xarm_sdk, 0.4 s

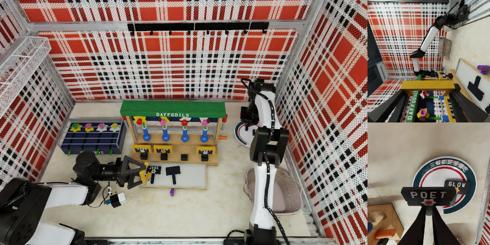R 513 -371 86, 12 1 -99, -18 -98 -3, 13. L 206 71 201, -3 -100 1, -1 -1 -100, 77. Camera -130 -72 877, 64 1 -77, 0 -100 -1
right.set_servo_cartesian([513.2, -370.7, 86.3, -178.2, -6.5, -10.8])
right.set_gripper_position(120)
left.set_servo_cartesian([206.1, 70.5, 200.7, -89.7, -0.8, 178.1])
left.set_gripper_position(707)

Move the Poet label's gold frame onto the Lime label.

right.set_servo_cartesian([493.6, -366.7, 72.4, -179.5, -1.5, -11.4])
right.set_gripper_position(0)
left.set_servo_cartesian([206.0, 70.6, 200.6, -89.7, -0.8, 178.1])
left.set_gripper_position(332)
